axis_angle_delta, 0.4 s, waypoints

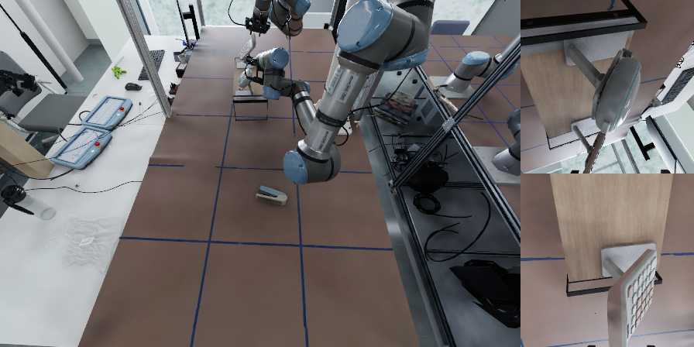R 451 -300 365, 20 -49 -85, 98 6 20, 47. L 443 5 357, 37 -76 -53, 91 18 38, 71. Camera 371 1116 1007, 2 -56 -83, -100 -4 0

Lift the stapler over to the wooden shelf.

right position: -0.4 0.9 1.8; gripper: 5.3
left position: -1.7 3.5 3.5; rotation: 0.63 -0.40 -0.67 8.6; gripper: 7.1
